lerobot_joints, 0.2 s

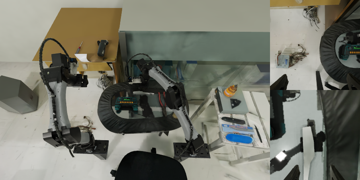R joints 33 146 137 -73 -11 -57, 421 6 57, 2 25 -97, 100 1 2, 47. L joints 13 77 99 -84 6 10, 274 353 312, 47 0 -88, 1 -100 1, 93. Camera -191 14 977, 54 3 -84, 4 -100 -2
{"right_j1.pos": 33.3, "right_j2.pos": 145.6, "right_j3.pos": 137.1, "right_j4.pos": -72.7, "right_j5.pos": -11.3, "right_j6.pos": -56.8, "right_grip.pos": 51, "left_j1.pos": 13.0, "left_j2.pos": 77.0, "left_j3.pos": 98.7, "left_j4.pos": -84.2, "left_j5.pos": 6.3, "left_j6.pos": 10.3, "left_grip.pos": 100}

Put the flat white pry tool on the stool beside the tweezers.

{"right_j1.pos": 34.0, "right_j2.pos": 147.9, "right_j3.pos": 137.2, "right_j4.pos": -72.5, "right_j5.pos": -11.1, "right_j6.pos": -56.0, "right_grip.pos": 52, "left_j1.pos": 13.0, "left_j2.pos": 77.0, "left_j3.pos": 98.7, "left_j4.pos": -84.2, "left_j5.pos": 6.3, "left_j6.pos": 10.3, "left_grip.pos": 100}
